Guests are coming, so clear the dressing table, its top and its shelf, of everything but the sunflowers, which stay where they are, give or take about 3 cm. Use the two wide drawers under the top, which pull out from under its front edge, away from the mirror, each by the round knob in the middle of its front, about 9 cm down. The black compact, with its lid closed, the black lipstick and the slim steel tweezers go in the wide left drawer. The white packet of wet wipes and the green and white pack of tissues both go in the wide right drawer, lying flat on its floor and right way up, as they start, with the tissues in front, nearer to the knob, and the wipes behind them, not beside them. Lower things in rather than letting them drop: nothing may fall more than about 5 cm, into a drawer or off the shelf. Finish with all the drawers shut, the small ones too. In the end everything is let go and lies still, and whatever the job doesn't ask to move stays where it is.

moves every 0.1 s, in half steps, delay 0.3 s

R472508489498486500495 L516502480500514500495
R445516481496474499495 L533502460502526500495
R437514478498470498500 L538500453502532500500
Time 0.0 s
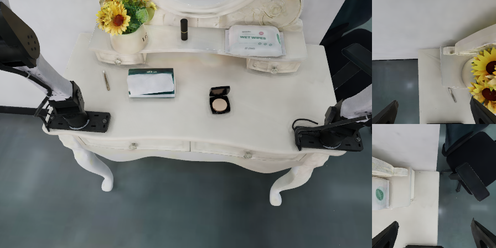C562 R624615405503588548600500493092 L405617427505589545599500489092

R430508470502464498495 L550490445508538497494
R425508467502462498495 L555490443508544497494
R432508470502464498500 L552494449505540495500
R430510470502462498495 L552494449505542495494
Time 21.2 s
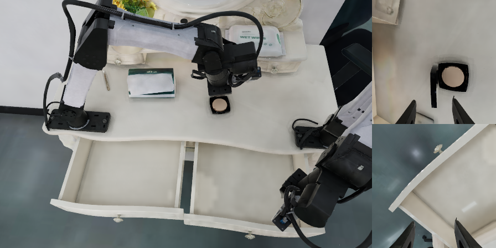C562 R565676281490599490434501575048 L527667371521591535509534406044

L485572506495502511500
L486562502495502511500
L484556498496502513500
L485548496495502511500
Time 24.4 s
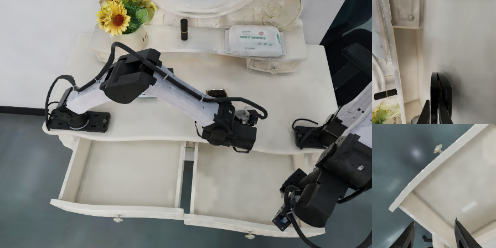C562 R565676281490599490434501575048 L527680368516543589502590457010

L503504492496498497491
L503504494496498497491
L505504495496498497491
L503504496
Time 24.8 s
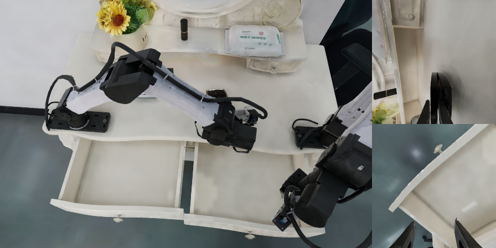C562 R565676281490599490434501575048 L527680368516543589503590456010

L503504496
L503504496
L501504496
L501504496
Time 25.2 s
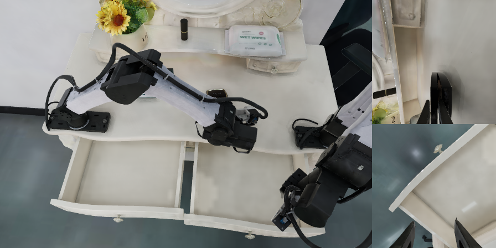C562 R565676281490599490434501575048 L527680368515543589504590456010

L500504498
L500504498
L500504498
L500504498
L500504498
L500504498
L500504498
L500504498496500500517
L500504498498500500517
L498498502502502502513
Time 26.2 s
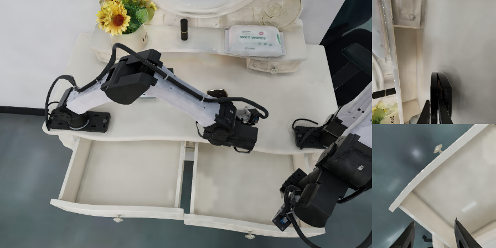C562 R565676281490599490434501575048 L528680368516543589505590456010

L501476510512502499500
L501476510512502499500
L501478508510502499500
L502468488510502499500
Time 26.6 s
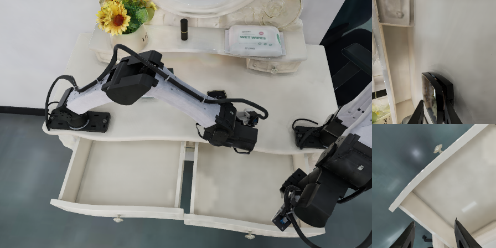C562 R565676281490599490434501575048 L527684367514549586504586450025

L504458467510502499500
L512446452503502494500
L522442447496500486500
L517444476480498484500
L512450500464496484500
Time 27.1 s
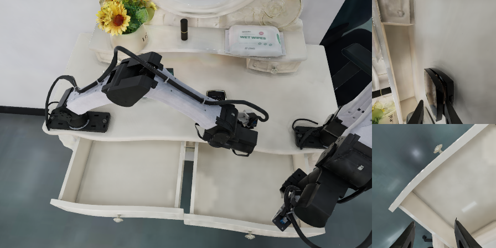C562 R565676281490599490434501575048 L526681364513548587500587451025

L502454514454498490495
L497440525450498490495
L495448525451500492490
L490464519449504496493
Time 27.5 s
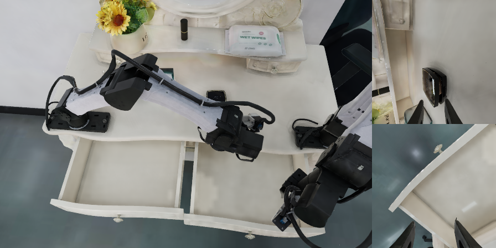C562 R565676281490599490434501575048 L528678358515557580504581441024

L488476516449506498492
L488476514447506497494
L492474513447504495494
L491476511447504493500
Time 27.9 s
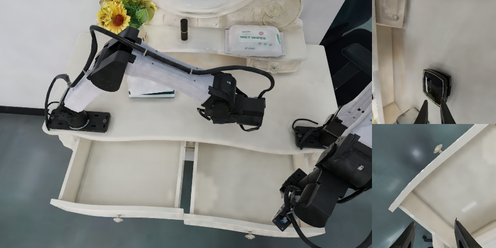C562 R565676281490599490434501575048 L528674363517576563510562422013

L494498503451506492496
L494520497453506494500
L493536491467506496500
L491542491479506497500
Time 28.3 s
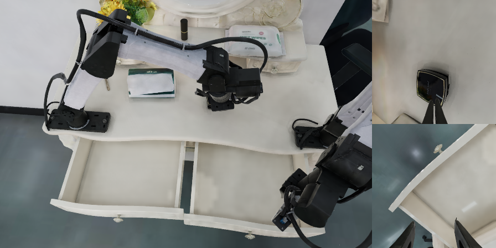C562 R565676281490599490434501575048 L528675366518590540512538408001

L493544493492504497500
L492546499
L491530505
L481528506501502508500
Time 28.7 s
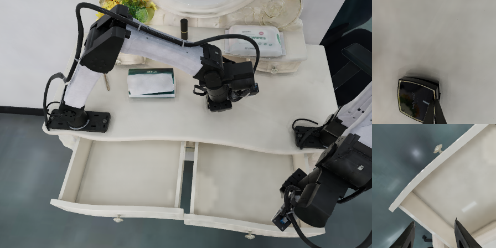C562 R565676281490599490434501575048 L528684365521595524511522403000

L476528505499502510500
L476528505499502510500
L476502505499502510500
L476476505499502510500
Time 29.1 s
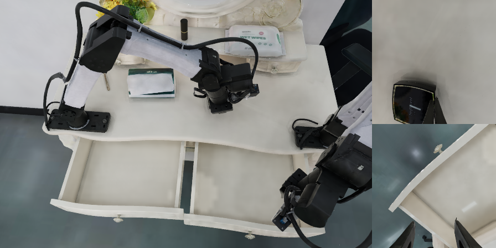C562 R565676281490599490434501575048 L530685365525594524512521403000

L481460508494502515520
L491446511488500516520
L514448516485498510536
L520468518481498510524
L512488517480500515535
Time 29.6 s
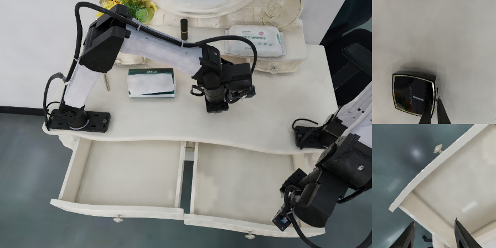C562 R565676281490599490434501575048 L524683364515597521510520402013

L510496513478500517525
L512492513478500515536
L516488512477500513525
L513490508485502506511
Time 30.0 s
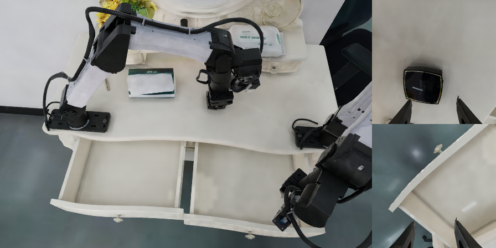C562 R565676281490599490434501575048 L525679367505599512511511401061

L513492506492502499500
L506490503
L504488503
L503490506
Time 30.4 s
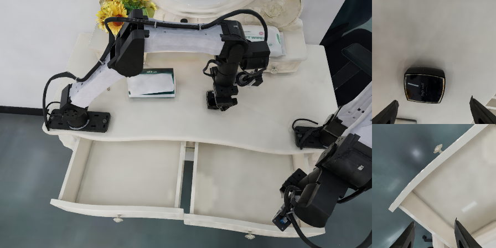C562 R565676281490599490434501575048 L526680368497600502512502401091

L503490506
L503492506
L503496506
L500498504
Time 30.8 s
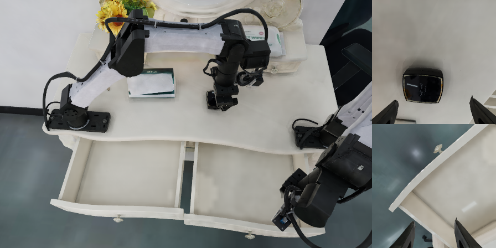C562 R565676281490599490434501575048 L527679367497600501511501401091

hold
hold
hold
L484510516500508502500
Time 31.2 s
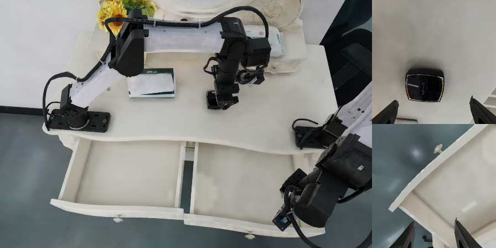C562 R565676281490599490434501575048 L527678368498600501511501401091

L469518530500518500500
L465516527500516502500
L476488515500512500500
L496480500501508492500
L501494496501506490500
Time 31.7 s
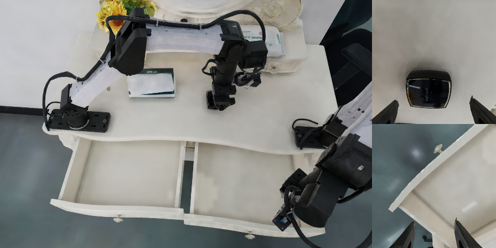C562 R565676281490599490434501575048 L524684371494600500507501400091

L497512494501504492500
L493522493
L493512493
L495504493
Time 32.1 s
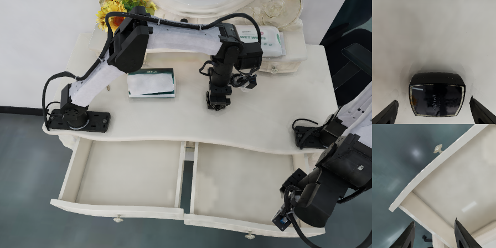C562 R565676281490599490434501575048 L523688373495600501503501400091

L495498493
L493498493
L491498493500500500495
L491498493500500500495
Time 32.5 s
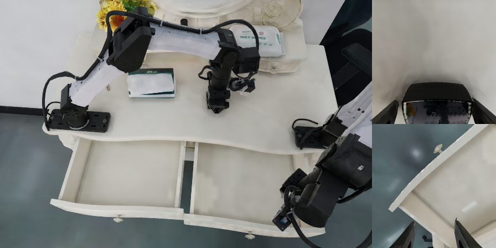C562 R565676281490599490434501575048 L523691373496600500503501400091

L491498495502500500490
L491498495502500500490
L492498497502500500490
L492498499502498502490
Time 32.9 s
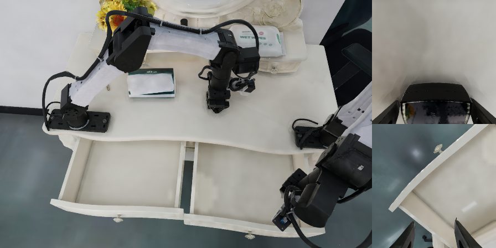C562 R565676281490599490434501575048 L524691372497600500503500400085

L494498501502498502490
L498498500502500500490
L498498500502500500490
L498498502502500500495
